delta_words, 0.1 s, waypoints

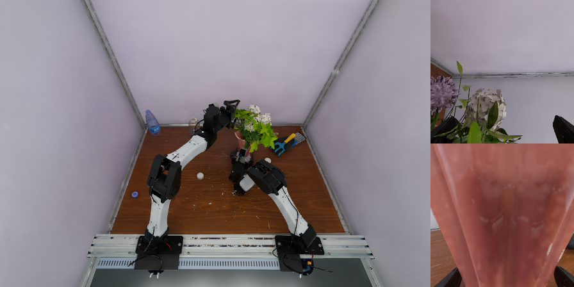R 175 819 600, 41 -5 91, 91 -2 -41, 91. L 104 546 660, 68 -1 74, 0 -100 -1, 91. Camera 891, 0 78 63, 100 0 0

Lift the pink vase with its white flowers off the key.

R right 3 up 3 away 11 tipaway 1 ccw 1 L right 8 down 8 away 11 tipnear 1 ccw 1 tipleft 1
